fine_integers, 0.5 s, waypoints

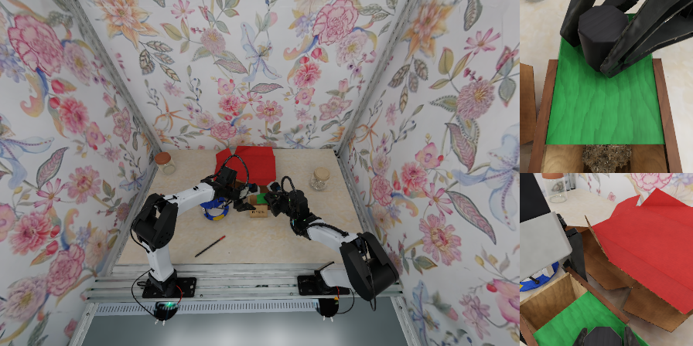R 331 -94 148, 69 65 -33, 70 -72 4, 26. L 329 -27 102, 0 -78 -63, -100 1 -2, 66. Camera -121 -50 881, 63 -1 -78, -2 -100 0
33087,-9374,14776,-20981,-8819,-15104,2612,32942,-2709,10177,16769,-17082,8202,6594

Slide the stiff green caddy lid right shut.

33072,-9384,15149,-21647,-8844,-14103,4016,32816,-2932,10194,16691,-17079,8205,5533
